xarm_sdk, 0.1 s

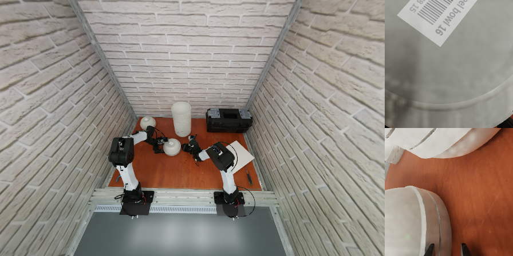R 386 28 27, 58 66 -48, 18 -68 -71, 23. L 367 197 30, 6 -55 -83, -99 -14 2, 93. Camera -112 -50 877, 64 0 -77, 1 -100 1
right.set_servo_cartesian([386.0, 27.9, 26.5, -123.8, -30.9, -22.5])
right.set_gripper_position(208)
left.set_servo_cartesian([366.8, 196.7, 29.6, 178.9, -33.4, -81.6])
left.set_gripper_position(845)

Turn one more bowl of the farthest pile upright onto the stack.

right.set_servo_cartesian([384.7, 27.8, 27.9, -123.8, -30.9, -22.9])
right.set_gripper_position(218)
left.set_servo_cartesian([367.6, 197.7, 31.6, 179.2, -33.5, -81.3])
left.set_gripper_position(850)
